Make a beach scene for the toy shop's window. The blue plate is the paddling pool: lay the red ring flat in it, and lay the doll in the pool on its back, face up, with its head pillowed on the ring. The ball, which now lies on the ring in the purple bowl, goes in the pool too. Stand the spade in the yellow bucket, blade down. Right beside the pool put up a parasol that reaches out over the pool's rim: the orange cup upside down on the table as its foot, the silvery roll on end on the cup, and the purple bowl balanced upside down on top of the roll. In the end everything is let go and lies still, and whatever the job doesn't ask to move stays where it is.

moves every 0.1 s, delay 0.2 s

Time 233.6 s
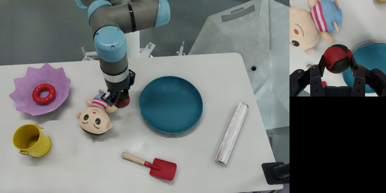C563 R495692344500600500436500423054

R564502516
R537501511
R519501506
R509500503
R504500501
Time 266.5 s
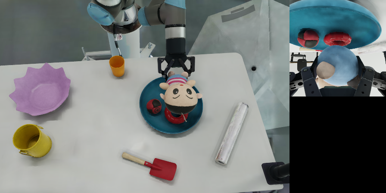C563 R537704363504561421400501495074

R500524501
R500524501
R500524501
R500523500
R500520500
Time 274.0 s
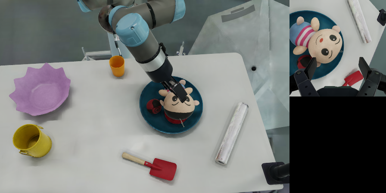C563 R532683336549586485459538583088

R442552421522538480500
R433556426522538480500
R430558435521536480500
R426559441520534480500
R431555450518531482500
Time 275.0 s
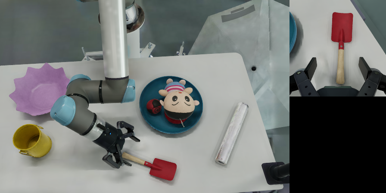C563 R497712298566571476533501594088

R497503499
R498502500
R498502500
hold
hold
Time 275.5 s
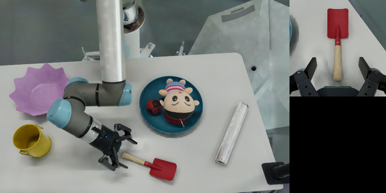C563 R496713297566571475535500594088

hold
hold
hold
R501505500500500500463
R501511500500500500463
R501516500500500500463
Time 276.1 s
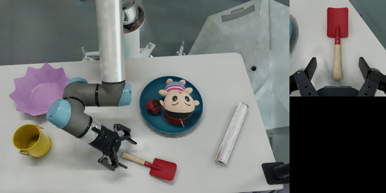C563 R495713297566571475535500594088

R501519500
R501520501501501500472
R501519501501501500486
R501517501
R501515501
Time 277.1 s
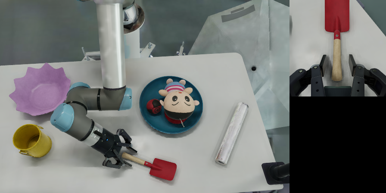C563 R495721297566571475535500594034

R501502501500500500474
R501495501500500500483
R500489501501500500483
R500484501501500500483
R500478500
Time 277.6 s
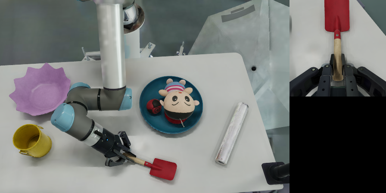C563 R496722297566571475535500594018

R500474499
R500478499
R500483498
R500489498
R500492498
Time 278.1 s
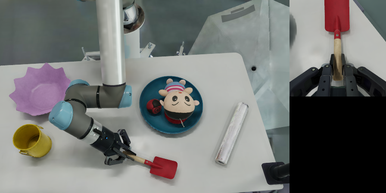C563 R496716297566571476535499594018

R500494499
R500495499
R500496499
R500497499
hold
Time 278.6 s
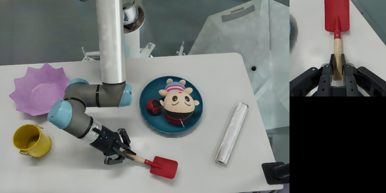C563 R496715297566571475535499594018

hold
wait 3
R498501500499499501490
R494499498497498503490
R487495496493497506490
R478490493489495511490
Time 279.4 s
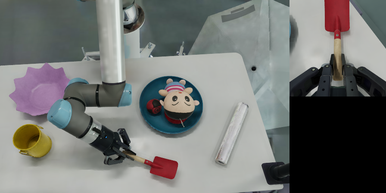C563 R495714297566571475535500594018

R468485490485493516490
R459480489481490521490
R449475488479488526490
R440469488477486531490
R432462488476484535490
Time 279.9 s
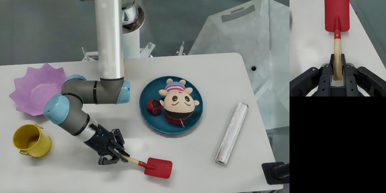C563 R487710294557576469527519595018

R424456489476482539490
R417450492477481543490
R412444496479480546490
R408438500481479548490
R405433505484479549490
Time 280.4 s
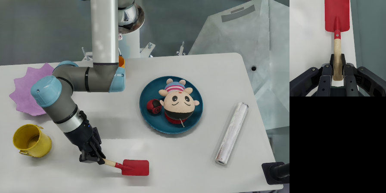C563 R463696290528585455492549587018

R405429510487480550490
R405426515490481550490
R407424521493482550490
R411424525497484548490
R416425529500486546490
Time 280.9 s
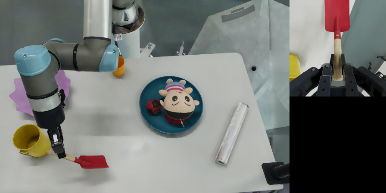C563 R438677292498584446453547575018

R423428531502488543490
R431433532504490539490
R440440531505491534490
R449449529505493529490
R460459525505495523490
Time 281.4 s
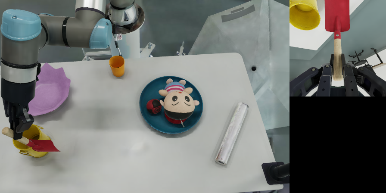C563 R414655300468576444428519566018

R471471519504497517490
R481482513503498510490
R489490508502499506490
R494496505501500503490
R497498503
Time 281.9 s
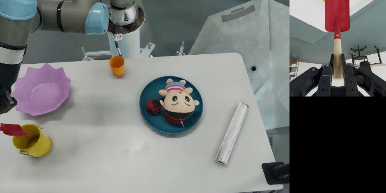C563 R405644306456571445423502563018

R498500502
R499501501
hold
hold
hold
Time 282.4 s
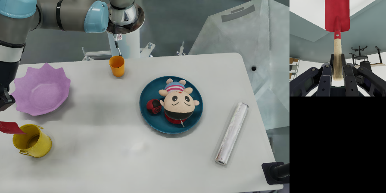C563 R404644307455571445423500564018

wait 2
R500506500
R500512500
R499518500
R499522500
R499524500
R499521500
R500522500
R500522500
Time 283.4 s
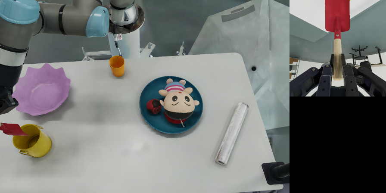C563 R404649307455571445423500564018

R500524500
R500525500
R500525500
R500526500
R500521500
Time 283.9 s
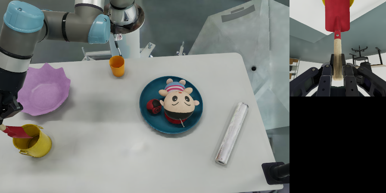C563 R404656307455571445423500564018

R500522500
R500522499
R500523499
R500525499
R500525500
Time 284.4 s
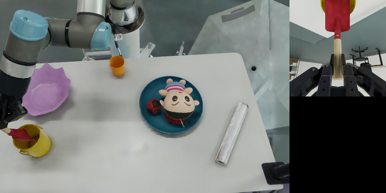C563 R404662307455571445423500564018

R500526500
R500522500
R500522500
R500522500
R500523500
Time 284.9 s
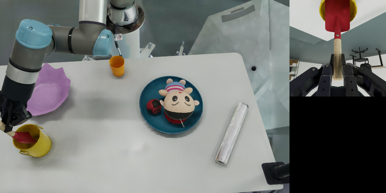C563 R404670307455571445423500564018

R500525500
R500525500
R500526500
R500522500
R500519500
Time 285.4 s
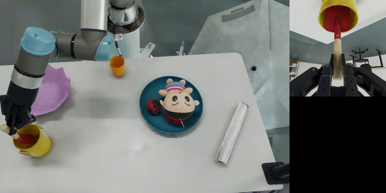C563 R404677307455571445423500564018

R500516500
R500512500500500500540
R500509500500500500540
R500506500500500500540
R500504500500500500540
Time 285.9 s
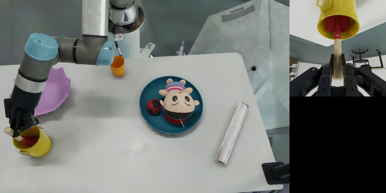C563 R404681307455570445423500564018

R502498502500500500538
R504492505500500500523
R506487508500500500508
R508482509
R509480510
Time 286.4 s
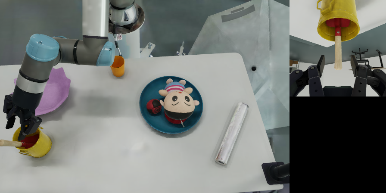C563 R404681308455570445423500564060

R510479511
R510479511
R508483509
R506488506507498497500
R504493504515496495500
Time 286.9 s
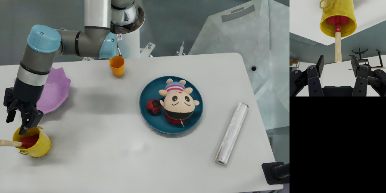C563 R407675311455570445423500564061

R503496503521494492500
R501497502525493491500
R501498503527493490500
R501498503528493490500
R501500503529493489500
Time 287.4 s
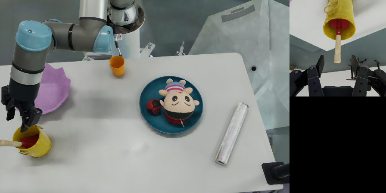C563 R408674312462582457420494559061

R501500503530493489500
R501500503530493489500
R501500504530493489500
R501499504530493489500
R501499504529492489500
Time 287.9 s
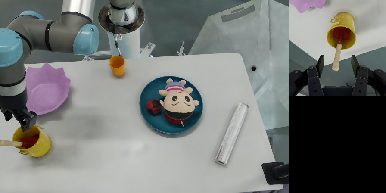C563 R408674312474595482414486550061

R501499504529492489500
R501499504529492489500
R501499503530493490500
R501499503530493490500
R501499503530493490528
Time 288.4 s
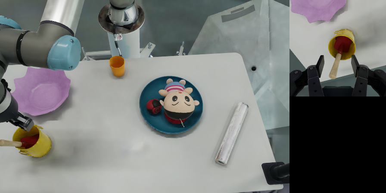C563 R409674313486598511409482538061

R500499504530493489528
R500499504522495492528
R500499503515496494528
R500499503508498497518
R500500502504499498500
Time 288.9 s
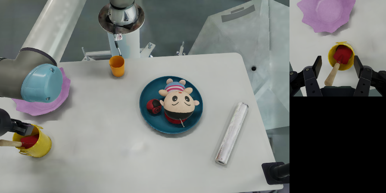C563 R409674314493592539405482526086

hold
hold
hold
hold
hold
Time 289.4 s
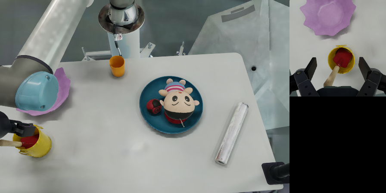C563 R409674314494591541405483524087

hold
R505503502501500499500
R519514510506498497500
R539529522512496494500
R564545540521494490500
R586557560529493486500
R603563582536493484500
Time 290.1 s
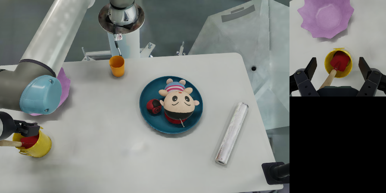C563 R414679317497588547404485522087

R583549570529494487500
R589546585533495487500
R591541600537495487500
R573530583530496490500
R577525598535496490500
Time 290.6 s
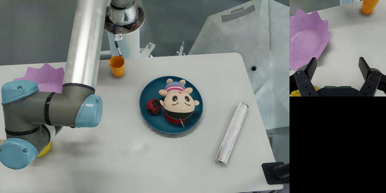C563 R444697343505565576401495511087

R576518609537497491500
R559511588530498494500
R558505597532499495500
R553499597532499496500
R549494598532500497500
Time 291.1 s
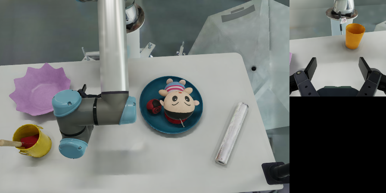C563 R463703369507537593400500508087

R542491589529500499500
R531490569523500500500
R520492546515500500500
R512494527509500500500
R506496514504500500500
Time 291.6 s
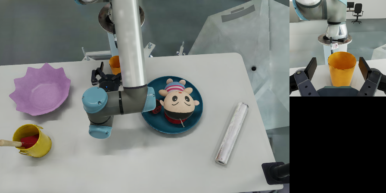C563 R476701395508507599400500508087

R503497506
R501498503
R501498501
hold
hold
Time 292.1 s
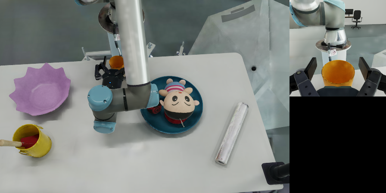C563 R477701398508505600400500508087

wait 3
R500507500
R500513500
R500519500
R500523500
R500525500
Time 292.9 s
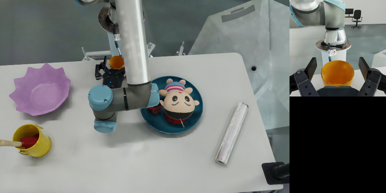C563 R478702398508505600400500508087

R500526500
R500526500
R500525501
R500522501
R499518501
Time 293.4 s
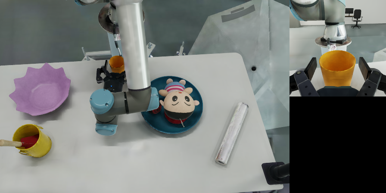C563 R478709398508505600400500508087

R499513501501500500460
R499509500501500500460
R500506500501500500460
R500504500
R500503500500500500460
